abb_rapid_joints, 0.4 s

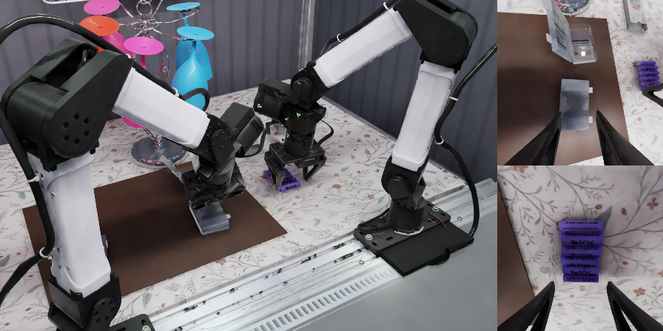R joints 31 84 42 -40 5 34, 220 -189 28, 16 0 -99, -6 -100 -1, 70. L joints -68 93 51 -23 -27 -58, 203 10 66, 56 -18 -81, -11 -98 15, 46. Camera -498 322 621, 74 -42 -54, -49 -87 0
T_ROB_R: MoveAbsJ [30.8,83.6,42.0,-40.2,5.3,34.1], vmax, fine, tool0;
T_ROB_R: g_MoveTo 70.3;
T_ROB_L: MoveAbsJ [-67.9,92.8,51.2,-23.5,-26.6,-57.7], vmax, fine, tool0;
T_ROB_L: g_MoveTo 45.9;

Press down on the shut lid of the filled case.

T_ROB_R: MoveAbsJ [30.9,85.0,41.8,-39.0,5.7,34.1], vmax, fine, tool0;
T_ROB_L: MoveAbsJ [-59.8,104.6,70.8,-45.9,-13.1,-49.6], vmax, fine, tool0;
T_ROB_L: g_MoveTo 32.2;
